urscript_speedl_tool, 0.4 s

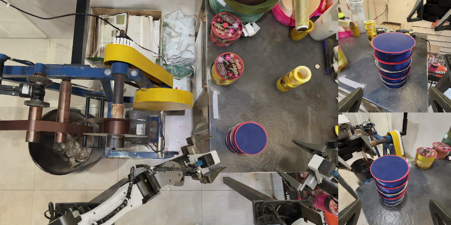R 333 678 -26, -77 31 56, 59 -1 81, 94. L 141 724 -16, 91 23 34, 35 0 -94, 93. Camera 843, 0 99 14, 100 0 0

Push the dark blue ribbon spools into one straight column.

speedl(in_tool([0.000, 0.000, 0.000, 0.00, 0.00, 0.00]), a=5) # right
rq_move(0) # right
speedl(in_tool([-0.003, -0.001, -0.001, 0.00, -0.01, -0.01]), a=5) # left
rq_move(1) # left
